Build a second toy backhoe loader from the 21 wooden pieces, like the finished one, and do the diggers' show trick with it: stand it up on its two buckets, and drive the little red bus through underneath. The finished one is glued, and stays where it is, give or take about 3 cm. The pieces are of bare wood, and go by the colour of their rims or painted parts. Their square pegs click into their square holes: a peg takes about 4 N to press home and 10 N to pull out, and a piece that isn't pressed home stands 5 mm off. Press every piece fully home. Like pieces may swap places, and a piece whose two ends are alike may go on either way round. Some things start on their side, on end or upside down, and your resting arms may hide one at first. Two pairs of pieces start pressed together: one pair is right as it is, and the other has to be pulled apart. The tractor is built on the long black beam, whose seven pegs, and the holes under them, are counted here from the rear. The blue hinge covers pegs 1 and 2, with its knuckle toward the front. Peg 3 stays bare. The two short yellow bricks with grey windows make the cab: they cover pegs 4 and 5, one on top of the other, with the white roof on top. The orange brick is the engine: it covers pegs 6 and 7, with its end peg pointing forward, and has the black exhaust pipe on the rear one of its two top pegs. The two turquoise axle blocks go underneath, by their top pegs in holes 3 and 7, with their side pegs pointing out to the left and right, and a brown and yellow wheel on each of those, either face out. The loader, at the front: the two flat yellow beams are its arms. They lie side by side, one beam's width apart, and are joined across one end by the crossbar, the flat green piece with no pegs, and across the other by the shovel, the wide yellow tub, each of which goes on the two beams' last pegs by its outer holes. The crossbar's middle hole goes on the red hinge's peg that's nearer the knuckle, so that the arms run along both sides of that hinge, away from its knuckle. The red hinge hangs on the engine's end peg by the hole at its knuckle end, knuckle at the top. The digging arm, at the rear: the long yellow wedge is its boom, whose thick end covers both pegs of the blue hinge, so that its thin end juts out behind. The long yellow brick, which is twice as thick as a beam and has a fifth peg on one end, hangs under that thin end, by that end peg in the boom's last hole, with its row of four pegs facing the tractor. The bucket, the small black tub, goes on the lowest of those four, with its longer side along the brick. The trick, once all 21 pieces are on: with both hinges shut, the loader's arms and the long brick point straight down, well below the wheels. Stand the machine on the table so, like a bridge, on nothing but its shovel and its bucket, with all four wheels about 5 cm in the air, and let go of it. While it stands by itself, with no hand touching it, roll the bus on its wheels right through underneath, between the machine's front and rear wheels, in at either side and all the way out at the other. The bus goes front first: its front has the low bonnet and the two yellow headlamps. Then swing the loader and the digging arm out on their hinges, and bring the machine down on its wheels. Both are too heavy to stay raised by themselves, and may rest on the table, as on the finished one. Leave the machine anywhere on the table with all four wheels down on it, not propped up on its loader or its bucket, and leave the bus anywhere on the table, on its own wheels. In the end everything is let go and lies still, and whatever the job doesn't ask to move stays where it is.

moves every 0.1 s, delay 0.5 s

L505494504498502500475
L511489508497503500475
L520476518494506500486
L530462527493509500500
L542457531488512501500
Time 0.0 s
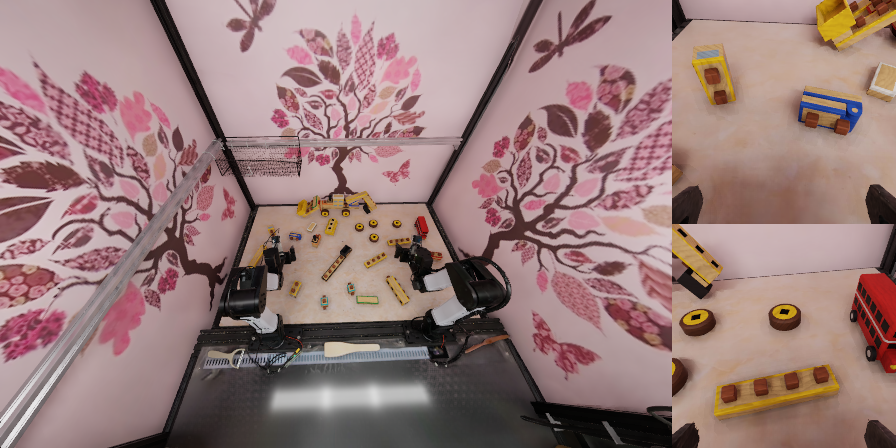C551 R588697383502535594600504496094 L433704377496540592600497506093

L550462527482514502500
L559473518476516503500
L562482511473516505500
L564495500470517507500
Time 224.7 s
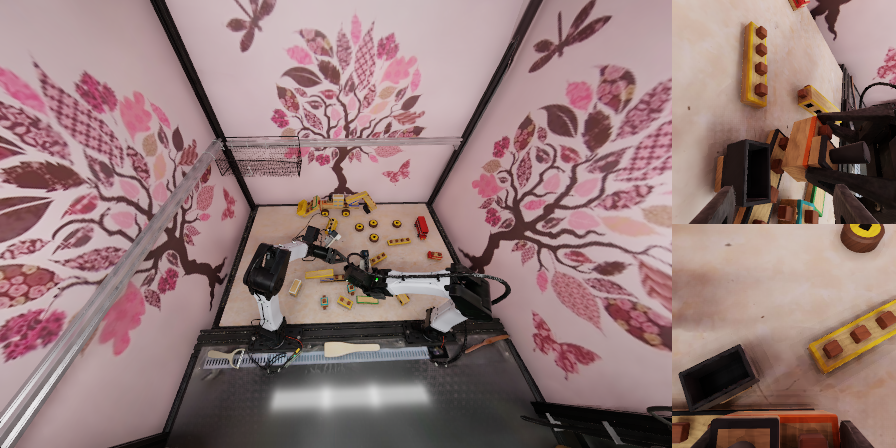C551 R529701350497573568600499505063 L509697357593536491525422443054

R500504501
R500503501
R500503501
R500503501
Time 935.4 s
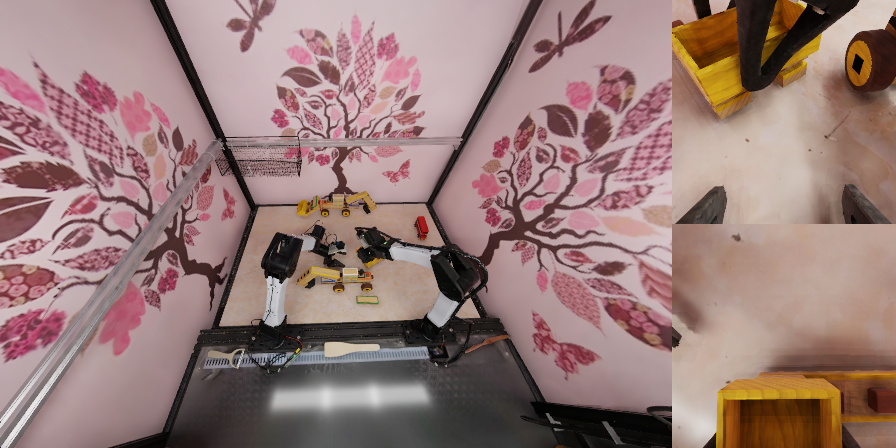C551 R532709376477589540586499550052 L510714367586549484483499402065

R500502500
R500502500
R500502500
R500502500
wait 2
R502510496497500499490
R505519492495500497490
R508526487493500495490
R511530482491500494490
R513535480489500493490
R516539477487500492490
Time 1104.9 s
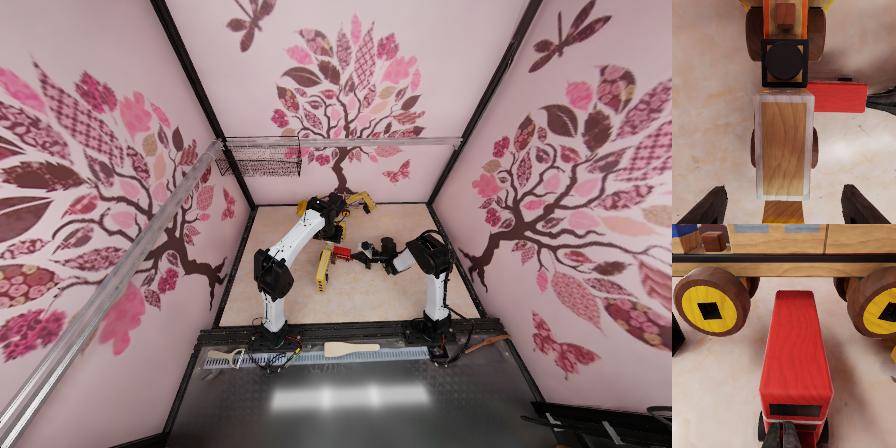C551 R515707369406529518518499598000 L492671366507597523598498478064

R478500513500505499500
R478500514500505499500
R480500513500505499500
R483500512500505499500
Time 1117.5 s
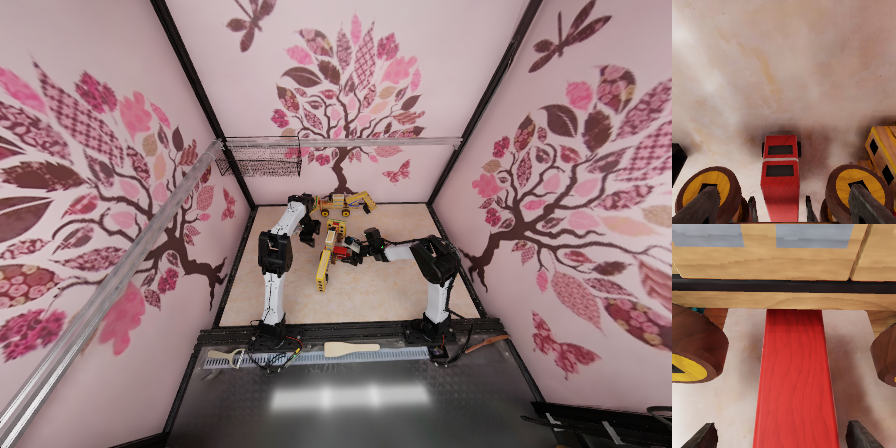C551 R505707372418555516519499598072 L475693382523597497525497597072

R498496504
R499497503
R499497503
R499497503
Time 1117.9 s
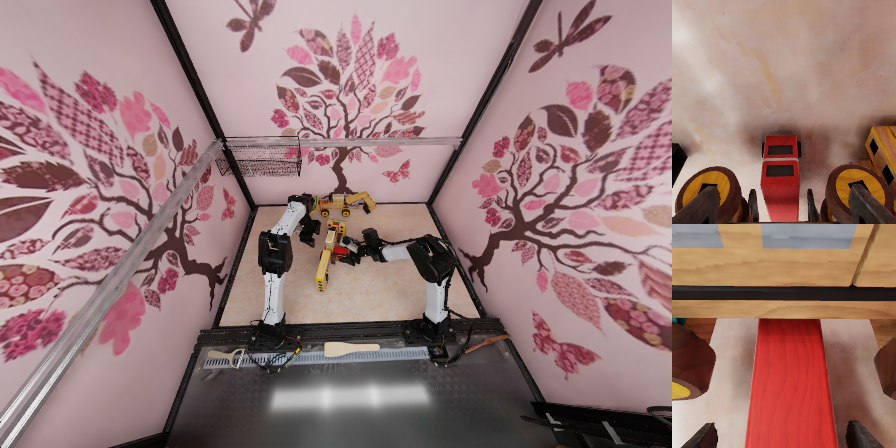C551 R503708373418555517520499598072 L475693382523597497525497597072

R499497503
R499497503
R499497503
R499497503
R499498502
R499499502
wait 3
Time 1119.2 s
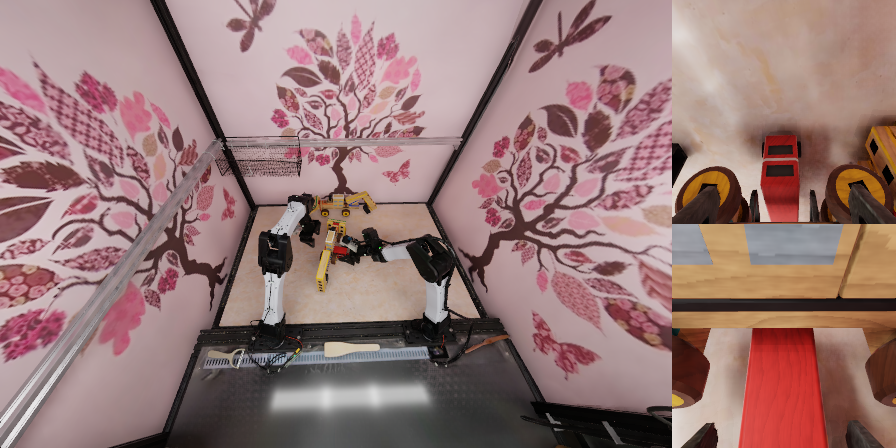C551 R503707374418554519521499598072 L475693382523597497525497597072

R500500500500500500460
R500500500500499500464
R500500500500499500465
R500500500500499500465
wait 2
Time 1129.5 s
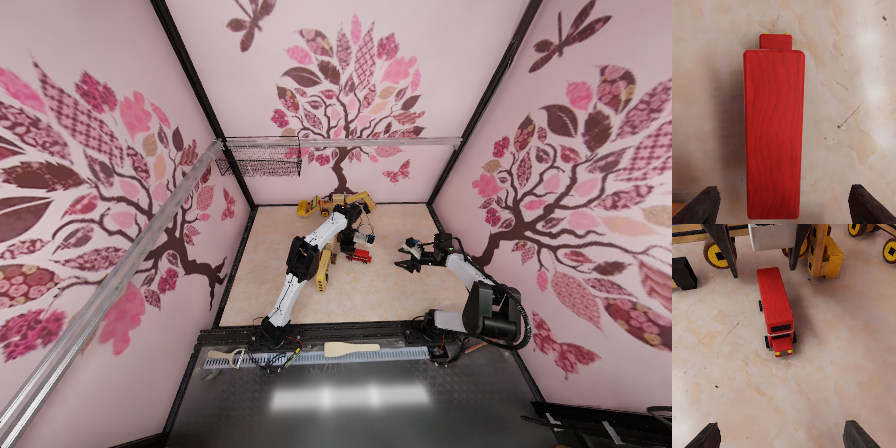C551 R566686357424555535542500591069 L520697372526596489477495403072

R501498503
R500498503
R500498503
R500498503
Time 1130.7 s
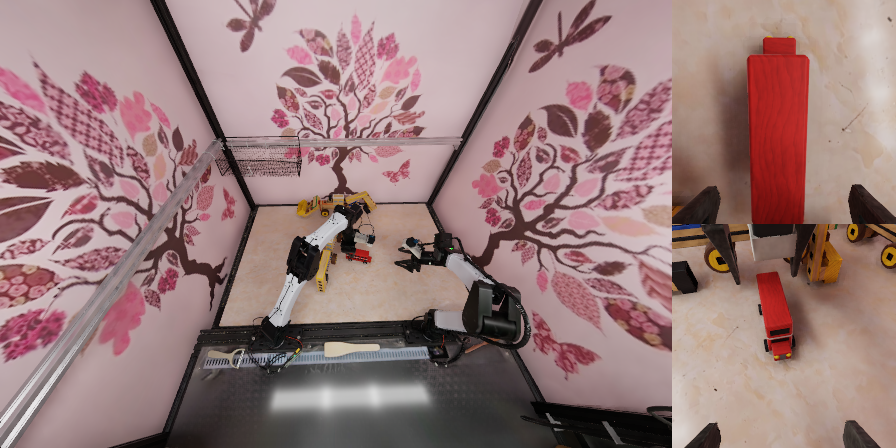C551 R566685357423554535541500591069 L520698372527596490476496403072

R500497502 L507505500
R500497502 L513514499
R500497502 L518522499
R500498501 L517530499
L515535501499499500500
L509536502498498501500
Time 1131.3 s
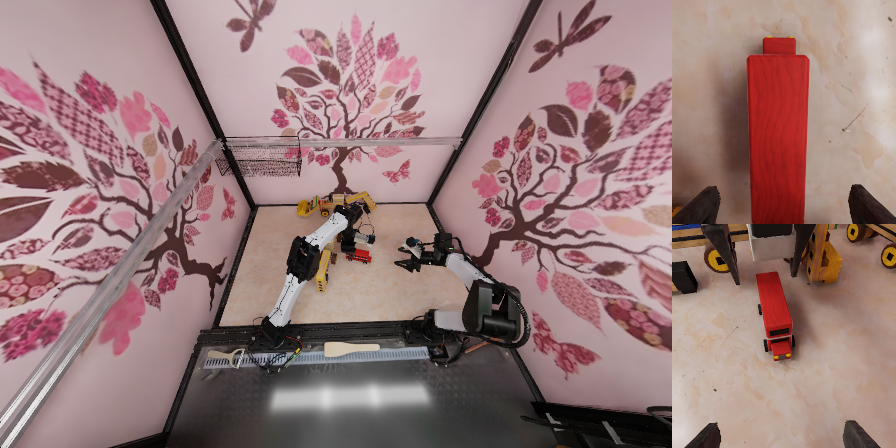C551 R566685357423553535541500591069 L521698372527596490476496403072

L506534503497498501500
L504528503498498501500
L504524502498498501500
L503521501497498501500
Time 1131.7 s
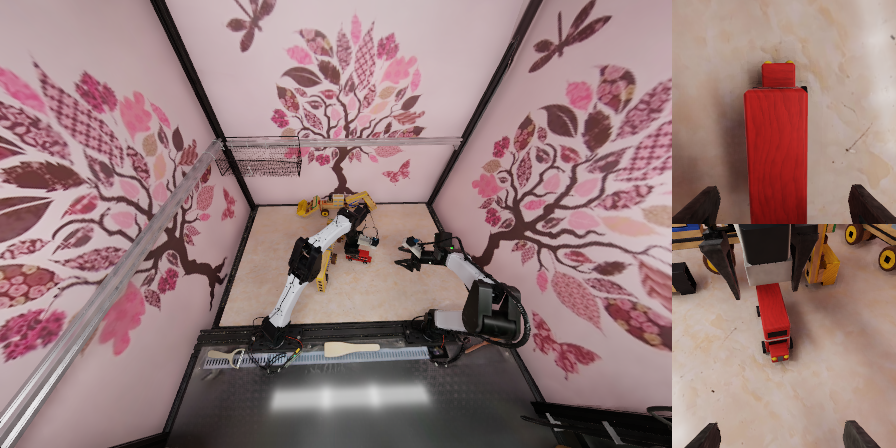C551 R566684358423553535541499591069 L525700371528596492474499404073

L502518501497498501500
L501517500497498502500
L501517500497498502500
L500517500497498502500
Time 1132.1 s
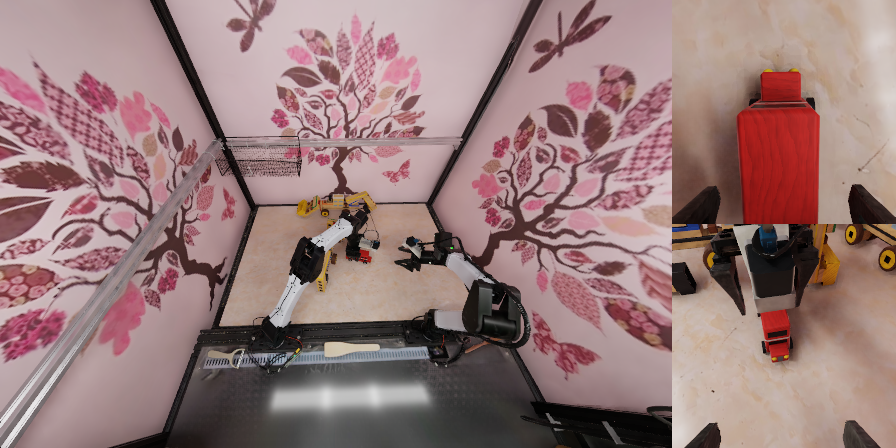C551 R566684358423553535541499591069 L527706371528596492473500404073

L500517500497498502500
L500517500497498502500
L499517500496498502500
L499517499496498502500
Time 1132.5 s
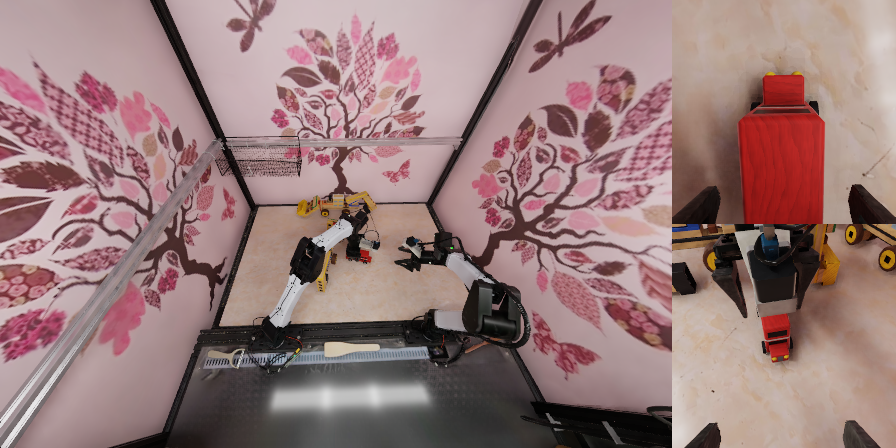C551 R566684358423553535541499591069 L528706372529595493474501404073

L500515499497498502500
L500510500498498501500
L500509500
L500509500
L499509499
L499508499
L499508499
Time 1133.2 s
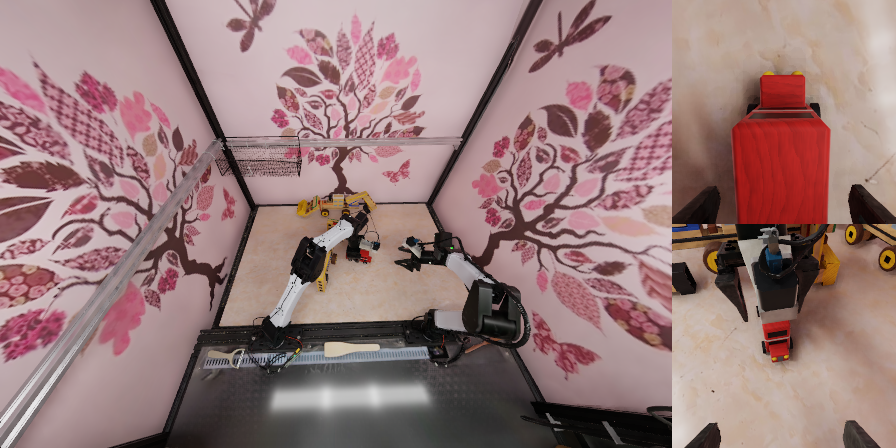C551 R566684358423553535541499591069 L528708372528596492474499403073

L500507500
L500507500
L500507500
L500507500
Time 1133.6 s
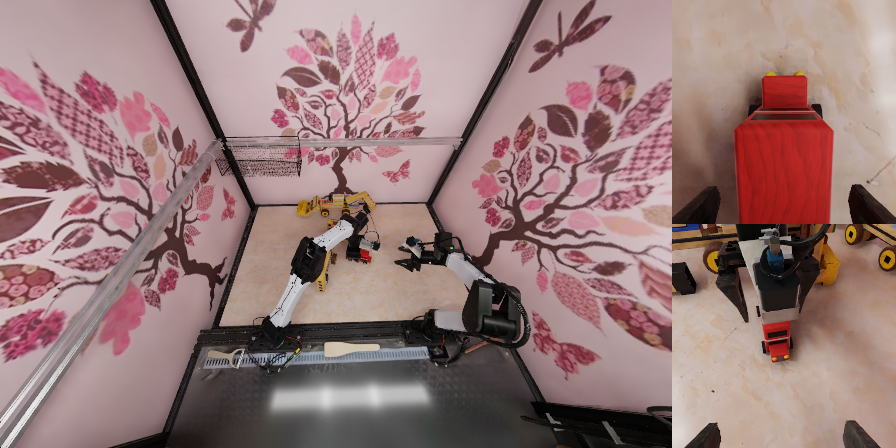C551 R566684358423553535541499591069 L528709372528596492475499403073

L500507500
L500507500
L500507500
L500506500
L500503500
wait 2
L499501501
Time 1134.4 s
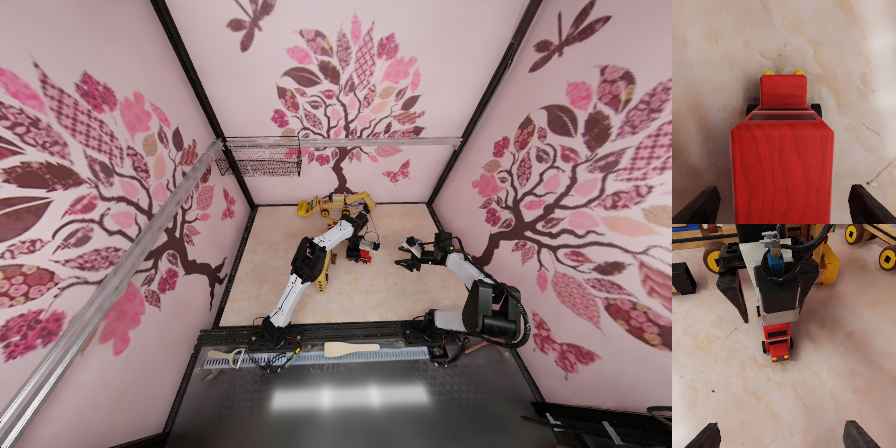C551 R566684358423553535541499591069 L528710371528596491475498403073

L498503502499499499500
L498503502
L498503502
L498502501
L498502500
L498502500
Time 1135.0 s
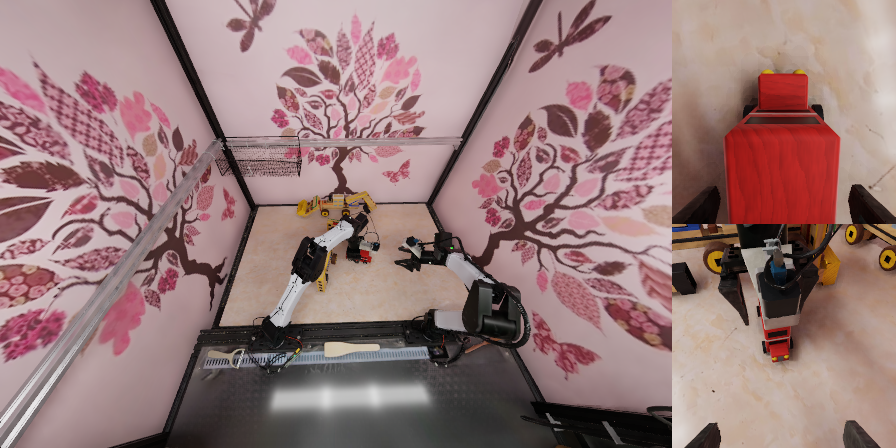C551 R566684358423553535541499591069 L528711372528596491476498403073

L498502500
L498502500
L498502500
L499502499
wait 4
L500501500499499499460
L500500500499499499460
L500500500499499500460
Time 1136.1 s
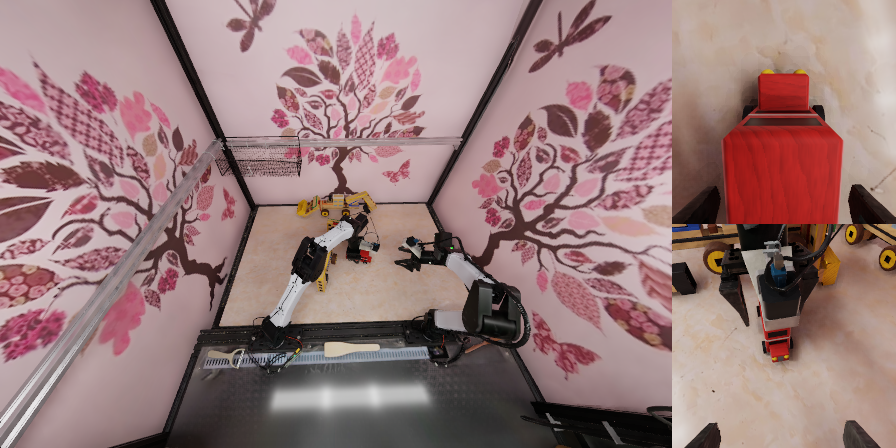C551 R566684358423553535541499591069 L528711371527596491476498403073

L500499500499500500465
L500499500500500500465
L500499500500500500465
hold
hold
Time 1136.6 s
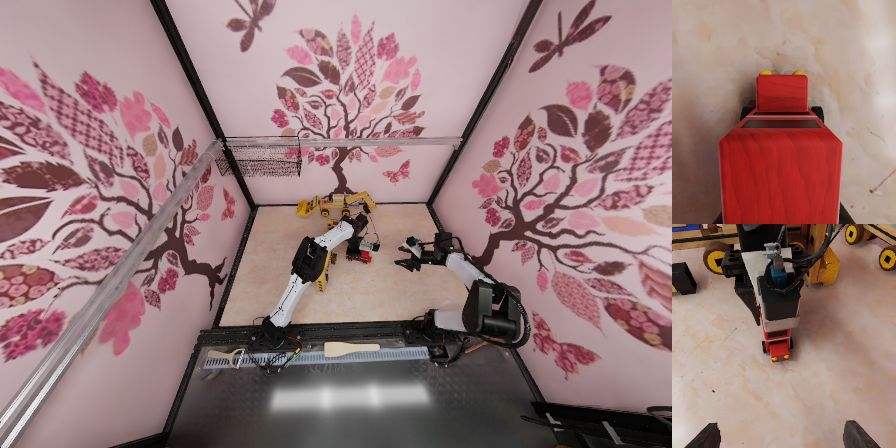C551 R566684358423553535541499591069 L528711371528596490476497403036

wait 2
L500489500
L499478500
L500463500
L500450501
L500439501504500496490
L497436498505500495490
L495434495508500492490
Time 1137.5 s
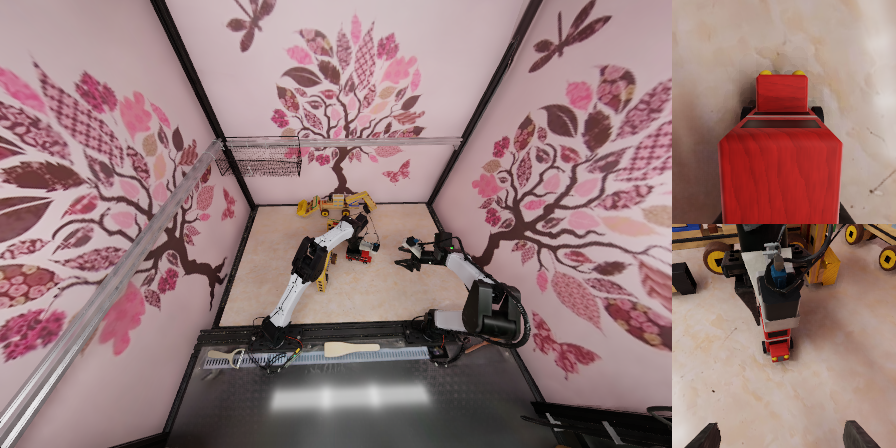C551 R566684358423553535541499591069 L527711371527596489476496403036

L496423497513500487490
L499410499518500482490
L502403501521500479490
L505405504523500478490
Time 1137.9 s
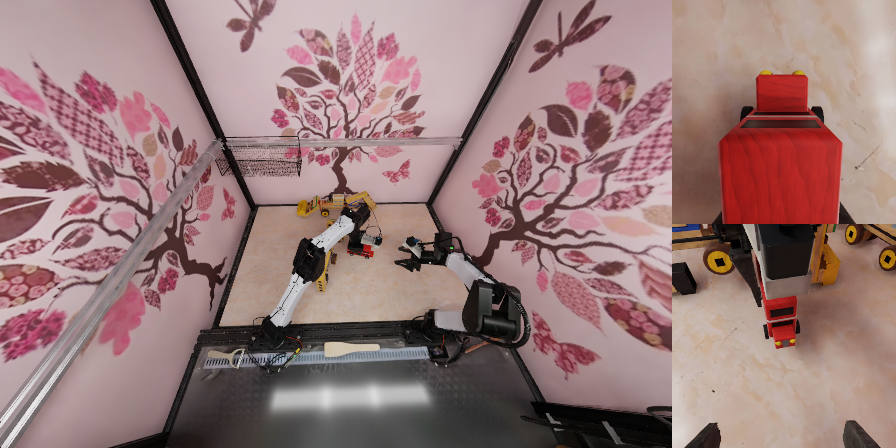C551 R566684358423553535541499591069 L529699372529595491476499403036

L505412506522500478490
L500418508522500480490
L495418512522500480490
L483420518523499483490
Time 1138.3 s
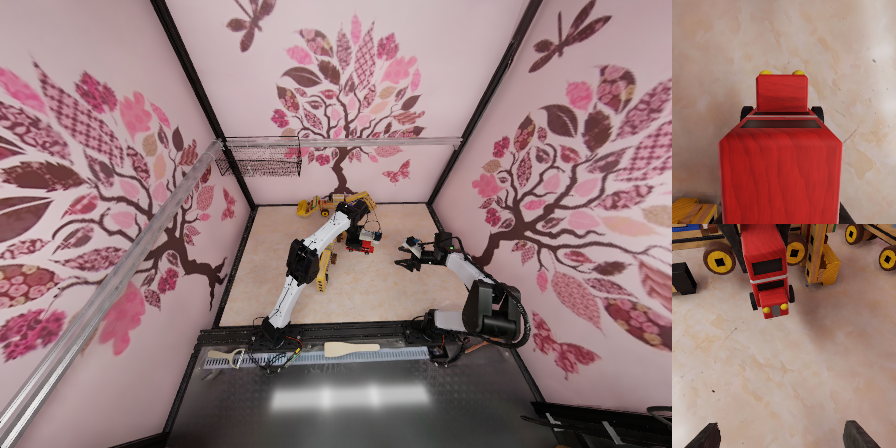C551 R566684358423553535541499591069 L527681370537593500477510403036

L473421522523500486490
L460434525522500492490
L452444527521500496490
L444456522519500500490
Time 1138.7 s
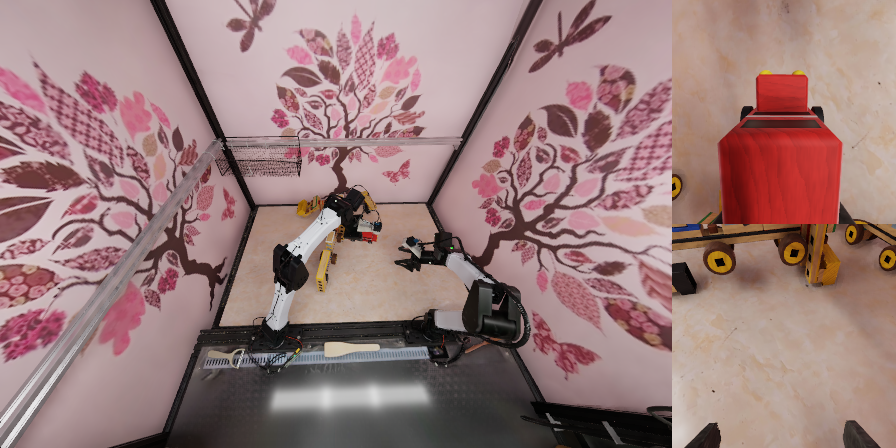C551 R566684358423553535541499591069 L526663371550586515480527406036

L441462518518501502490
L439466512518502503490
L439471508516502505490
L439474505515502506490
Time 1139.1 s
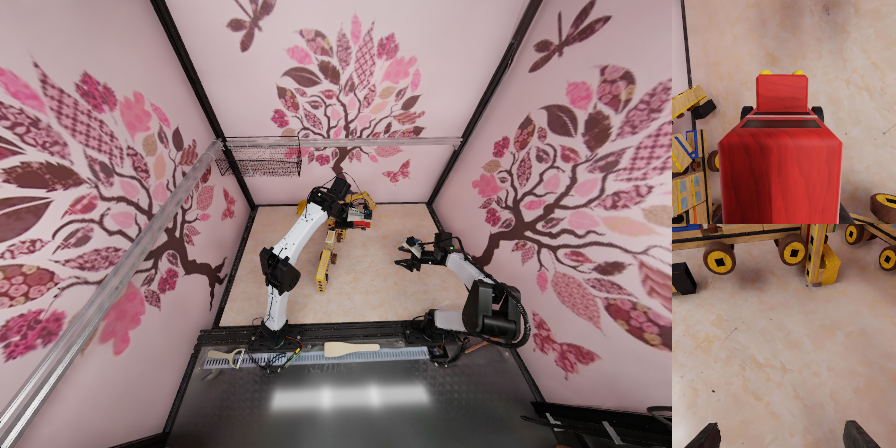C551 R566684358423553535541499591069 L514652380553581527486539409036

L440474504515502507490
L443487499509503508490
L447498495504504509490
L460515493497505509490
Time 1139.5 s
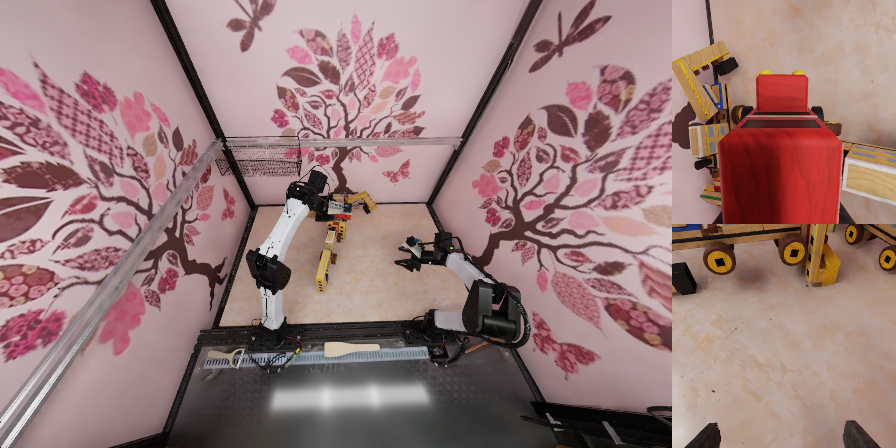C551 R566684358423553535541499591069 L492650386546581535487545412036

L469527492492505508490
L482539494489505507490
L489551497487504506490
L496558499486503506490
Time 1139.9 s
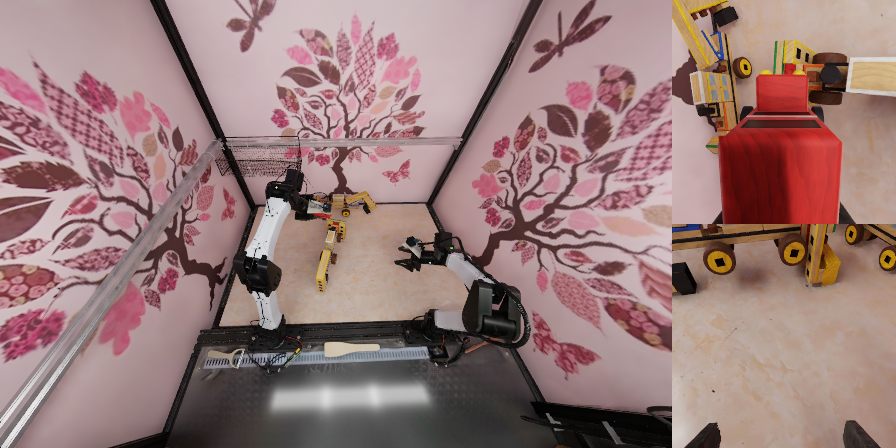C551 R566684358423553535541499591069 L472651388538584538486546412036

L498557501487503505490
L499554504489502505490
L499553506490502505490
L498554505490502505490
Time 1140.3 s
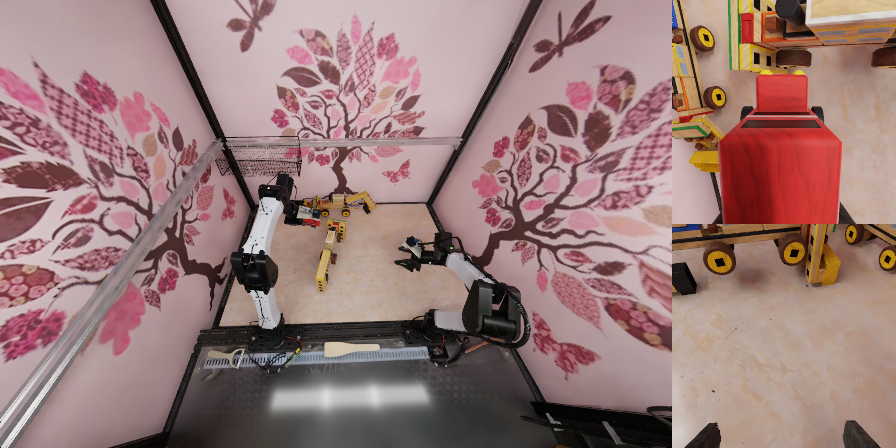C551 R566684358423553535541499591069 L464661385534590526481534408036

L498555505490502505490
L497548504493502505490
L495540503496502504490
L495526503499502503490
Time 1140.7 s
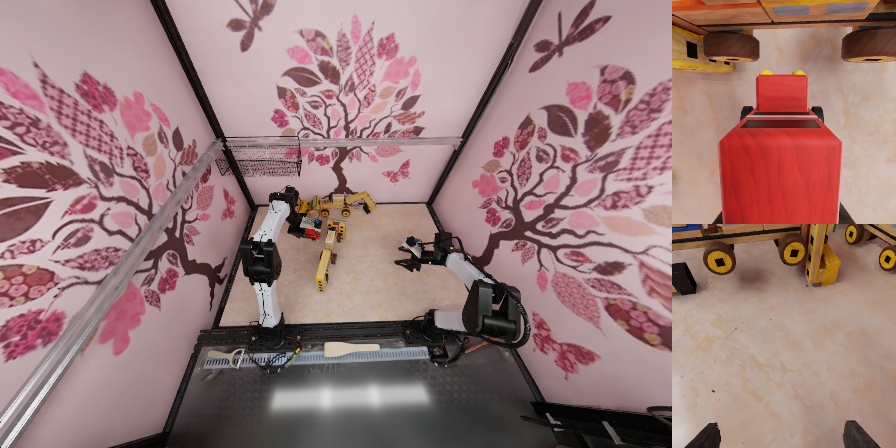C551 R566684358423553535541499591069 L463685384530595504479511403036

L496517504501502502490
L497510504502502502490
L497508502502502502490
L497506500502502502490
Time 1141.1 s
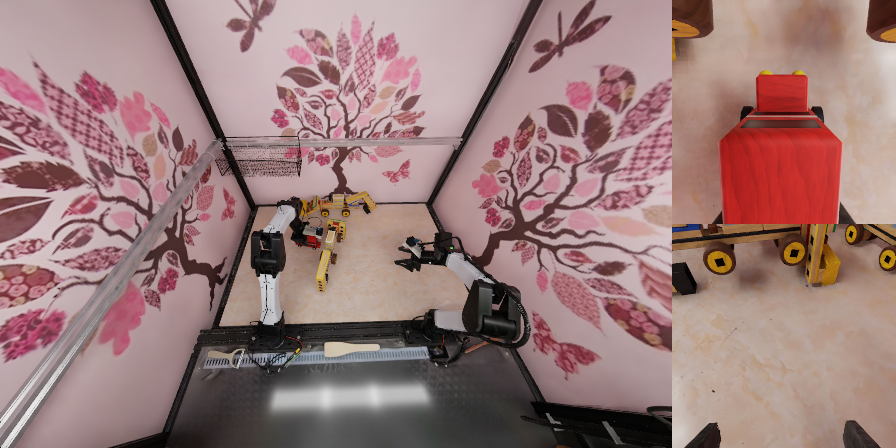C551 R566684358423553535541499591069 L463701385528596493480499402036

L497505500502502502490
L497504500501502502490
L497503501501502502490
L498502501501502502490
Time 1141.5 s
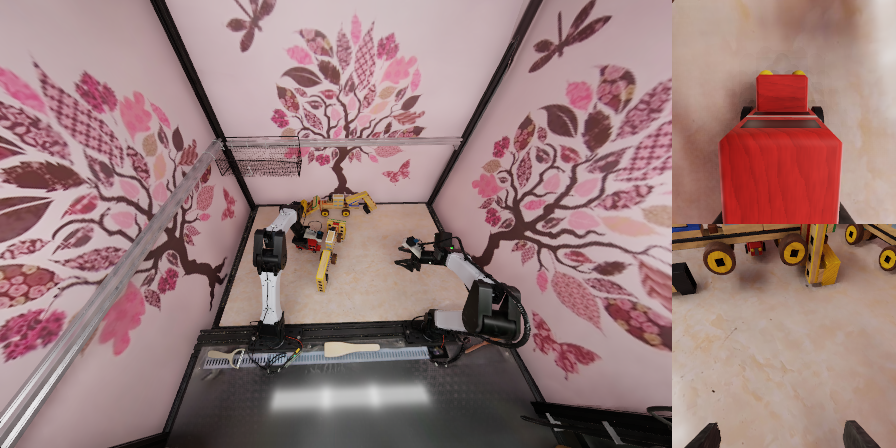C551 R566684358423553535541499591069 L462708385527596492479498402036

L498501500501502502490
L498499499
L497499498
L497498498
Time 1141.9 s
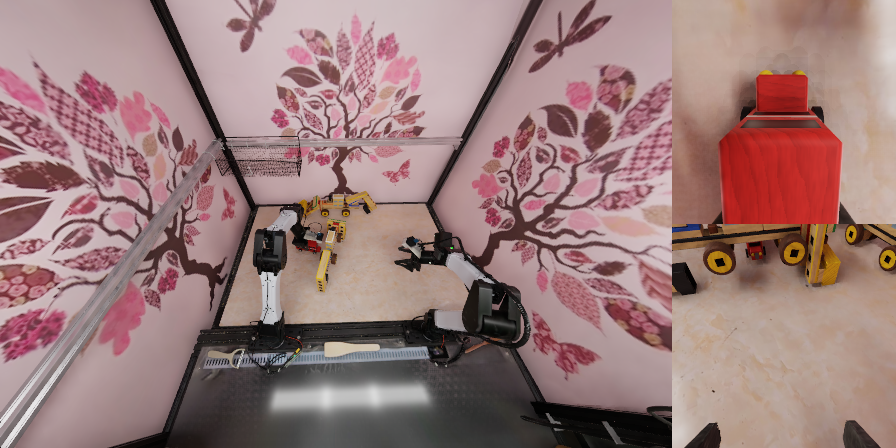C551 R566684358423553535541499591069 L462710385527596492479498402036

L498498498
L498497499
L498497499
L497497499
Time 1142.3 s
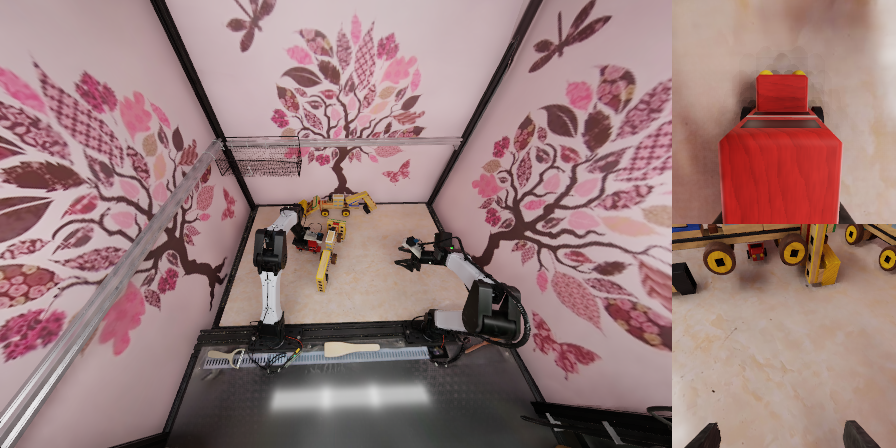C551 R566684358423553535541499591069 L462711386527596493479498402036

L498497499
L498497499
L498497499
L497497499
L497497499501502502534
L498497499501502501534
L498497498501502501530
L498497498
L497487499
L496477498
L494463498
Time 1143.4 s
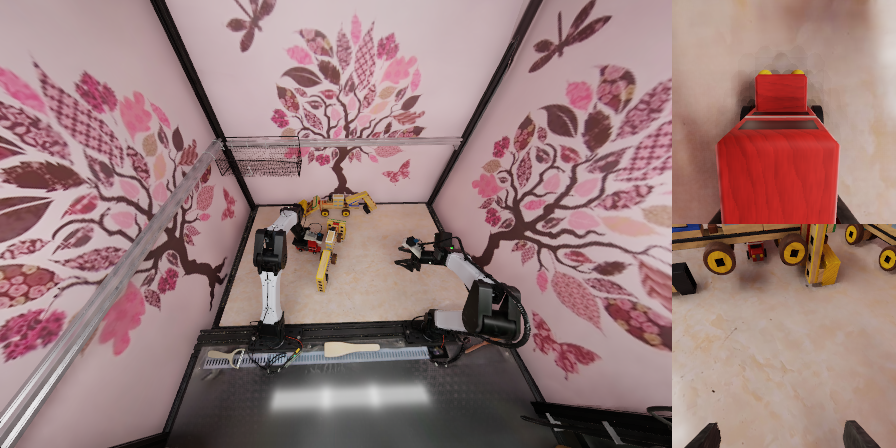C551 R566684358423553535541499591069 L462711386527596493479498402053

L492451500
L488441499501499501500
L486437496500497500500
L483440493500484496500
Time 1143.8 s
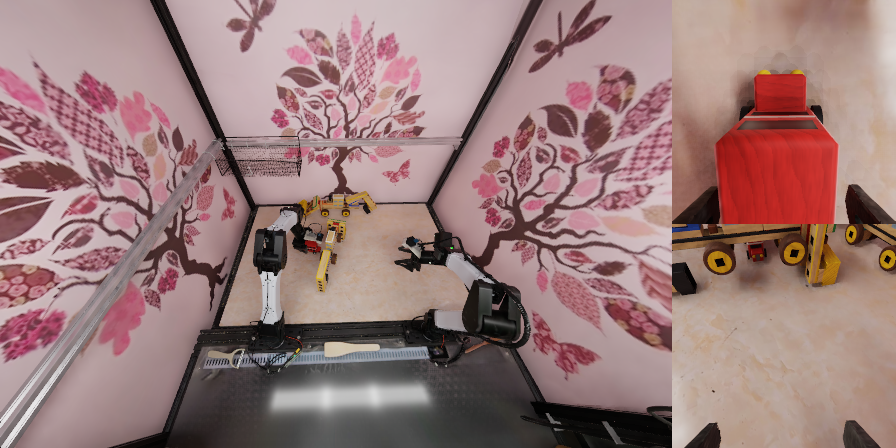C551 R566684358423553535541499591069 L462711385527596492478498402069

L482445492501472492500
L481454493497460487500
L482457498495453484500
L484470502489449482500
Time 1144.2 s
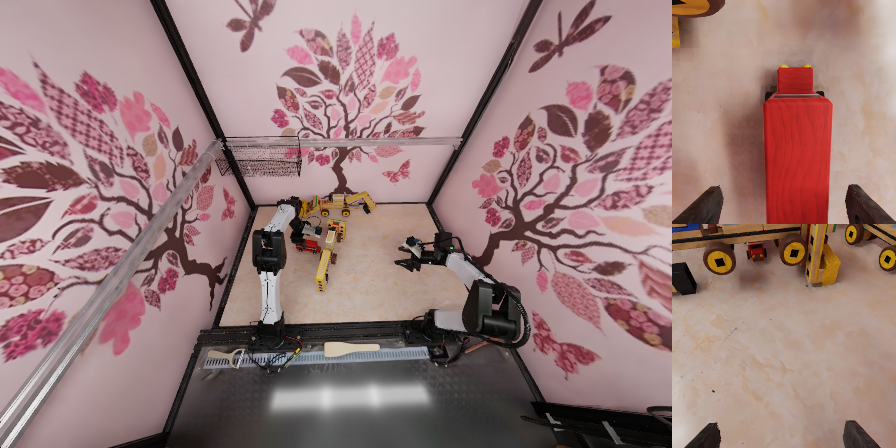C551 R566684358423553535541499591069 L460697389527596496480502402069

L485481503483447481500
L485490504480447480500
L485498506479448479500
L485512506476449479500
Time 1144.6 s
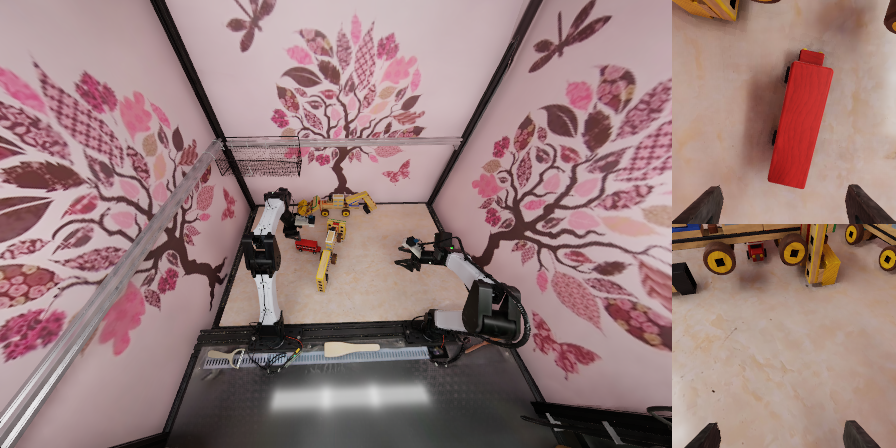C551 R566684358423553535541499591069 L452684388534594506512502401069

L484522507474450479500
L486531506470453481500
L486535506467456483500
L489539506469463486500
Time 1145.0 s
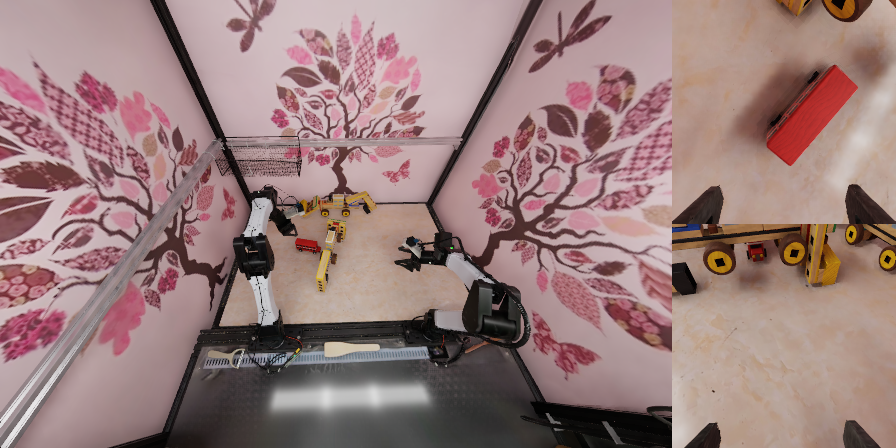C551 R566684358423553535541499591069 L446681389543590511553484417069

L492539505472468488500
L497532502481478491500
L501527502489486494500
L504520502496493496500
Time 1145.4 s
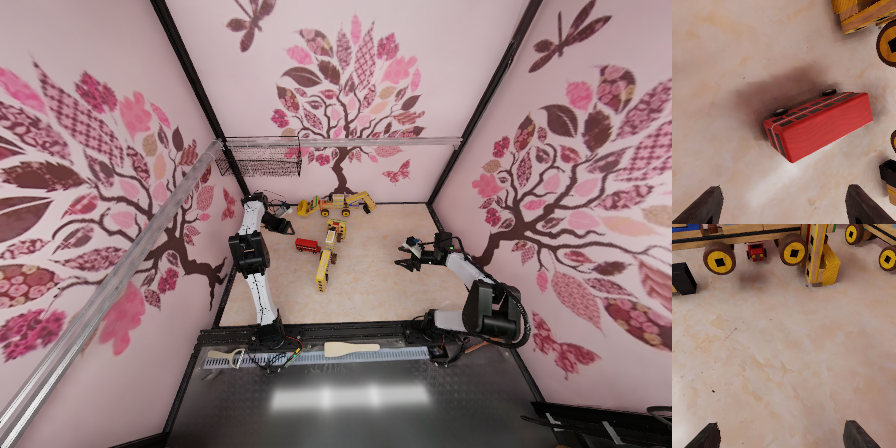C551 R566684358423553535541499591069 L439691390553584510581453466069

L507518501498497497500
L506512501
L505507502
L503503501
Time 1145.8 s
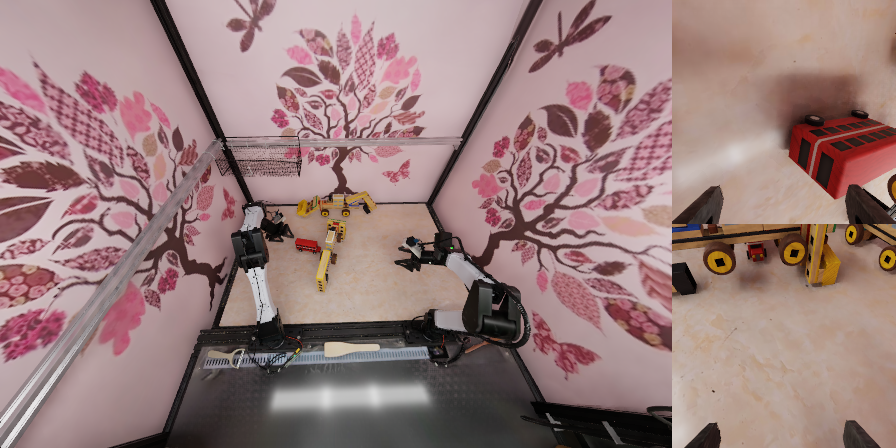C551 R566684358423553535541499591069 L437704390558581505581442499069

L503502500
L503502499
L504502499
L503502498
